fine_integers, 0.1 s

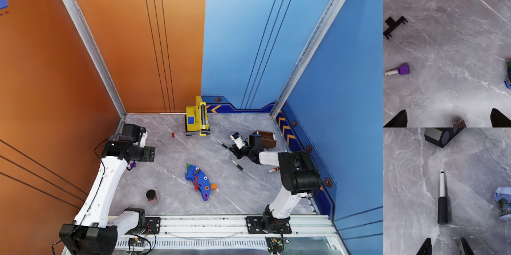R 411 -199 46, 62 49 -62, 63 -78 0, 30. L 259 279 222, 45 -5 -89, -8 -100 1, 86. Camera -128 55 874, 65 0 -76, 0 -100 0
41102,-19897,4606,-24421,-8641,-11941,2950,25905,27859,22220,30231,-1184,7257,8598

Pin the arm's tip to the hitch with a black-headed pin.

40941,-19568,4577,-24084,-8842,-12037,2860,26650,27695,21907,30111,-2124,7586,8654
